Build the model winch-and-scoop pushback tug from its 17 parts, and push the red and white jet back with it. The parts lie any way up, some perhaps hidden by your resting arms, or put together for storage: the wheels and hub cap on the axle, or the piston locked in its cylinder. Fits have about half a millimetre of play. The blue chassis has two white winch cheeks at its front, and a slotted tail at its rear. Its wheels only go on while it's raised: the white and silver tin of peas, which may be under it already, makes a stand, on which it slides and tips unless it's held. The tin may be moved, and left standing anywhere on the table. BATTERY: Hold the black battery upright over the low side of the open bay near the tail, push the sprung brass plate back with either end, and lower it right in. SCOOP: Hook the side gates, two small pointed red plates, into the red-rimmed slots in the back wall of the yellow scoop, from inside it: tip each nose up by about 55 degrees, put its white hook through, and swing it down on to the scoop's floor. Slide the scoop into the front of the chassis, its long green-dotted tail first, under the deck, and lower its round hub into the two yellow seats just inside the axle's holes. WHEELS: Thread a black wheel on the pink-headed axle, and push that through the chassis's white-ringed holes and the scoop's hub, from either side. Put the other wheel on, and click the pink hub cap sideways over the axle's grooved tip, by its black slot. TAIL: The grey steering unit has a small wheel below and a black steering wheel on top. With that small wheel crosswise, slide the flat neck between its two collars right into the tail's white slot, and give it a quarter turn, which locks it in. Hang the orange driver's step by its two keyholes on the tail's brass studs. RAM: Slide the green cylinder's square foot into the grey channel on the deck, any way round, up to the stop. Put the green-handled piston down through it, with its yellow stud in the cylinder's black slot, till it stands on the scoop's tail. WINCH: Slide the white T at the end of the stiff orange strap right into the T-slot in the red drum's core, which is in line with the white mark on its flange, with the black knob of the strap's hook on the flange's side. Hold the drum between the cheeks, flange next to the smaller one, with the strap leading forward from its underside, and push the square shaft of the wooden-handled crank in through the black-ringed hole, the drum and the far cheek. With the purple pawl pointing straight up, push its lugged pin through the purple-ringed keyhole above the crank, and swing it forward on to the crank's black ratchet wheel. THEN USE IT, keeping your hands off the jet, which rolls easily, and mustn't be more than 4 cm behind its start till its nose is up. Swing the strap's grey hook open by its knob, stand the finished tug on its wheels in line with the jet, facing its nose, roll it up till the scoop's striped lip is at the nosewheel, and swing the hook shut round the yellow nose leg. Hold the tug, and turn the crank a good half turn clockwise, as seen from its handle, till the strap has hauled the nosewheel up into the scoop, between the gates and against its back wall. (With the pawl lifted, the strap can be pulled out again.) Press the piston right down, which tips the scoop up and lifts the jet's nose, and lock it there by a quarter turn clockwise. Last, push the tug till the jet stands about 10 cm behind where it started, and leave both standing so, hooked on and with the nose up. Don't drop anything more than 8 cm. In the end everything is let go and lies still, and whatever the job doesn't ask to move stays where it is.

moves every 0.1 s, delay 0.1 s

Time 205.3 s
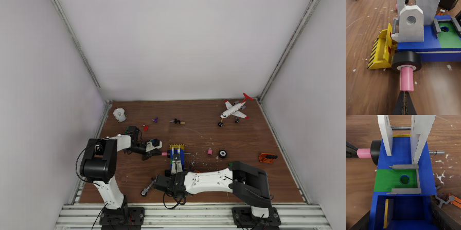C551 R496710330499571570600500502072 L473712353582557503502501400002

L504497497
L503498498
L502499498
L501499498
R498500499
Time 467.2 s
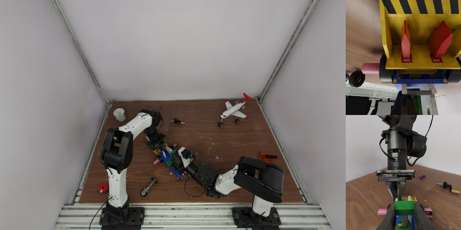C551 R491685343431502572572502569028 L476705350532587464575500566006

R501503502500503500490
R501504503501500500490
R500505502501497500490
R500505501501498500490
R500505501
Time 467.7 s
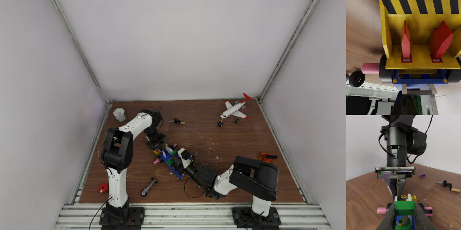C551 R491687343431501572572502569028 L476705350532587464575500566006

R500503500500501500490
R500504501500502500490
R500503501
R500503502
R500502502
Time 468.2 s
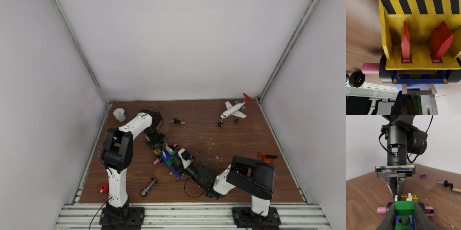C551 R491688343430500572572502570028 L476705350532587464575500566006

R500503502
R500502502
R500502502
hold
R500502501
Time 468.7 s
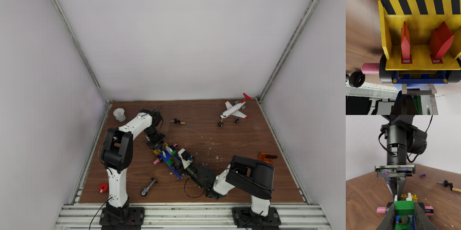C551 R491688343431500572572502569028 L476705350532587464575500566006

R500501501
hold
R500501501
hold
R500501501500500499516
